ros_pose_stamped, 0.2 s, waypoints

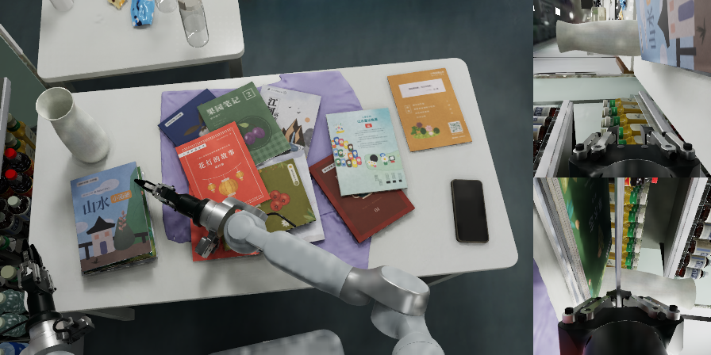R 615 220 71, 62 78 -11, 0 14 99, 5. L 499 464 107, 96 22 -18, -18 -3 -98, 30. Camera 185 -4 1133, 33 -7 -94, -20 -98 0
right_pose: {position: {x: 0.6151, y: 0.2205, z: 0.0708}, orientation: {x: 0.214, y: 0.714, z: 0.619, w: 0.249}}
right_gripper: {position: 0.0052}
left_pose: {position: {x: 0.4988, y: 0.4639, z: 0.1072}, orientation: {x: -0.599, y: 0.480, z: -0.398, w: 0.502}}
left_gripper: {position: 0.0297}

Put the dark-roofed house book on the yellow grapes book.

right_pose: {position: {x: 0.6161, y: 0.2223, z: 0.0557}, orientation: {x: 0.226, y: 0.728, z: 0.601, w: 0.240}}
right_gripper: {position: 0.0256}
left_pose: {position: {x: 0.4971, y: 0.4279, z: 0.1043}, orientation: {x: -0.612, y: 0.482, z: -0.384, w: 0.496}}
left_gripper: {position: 0.0305}
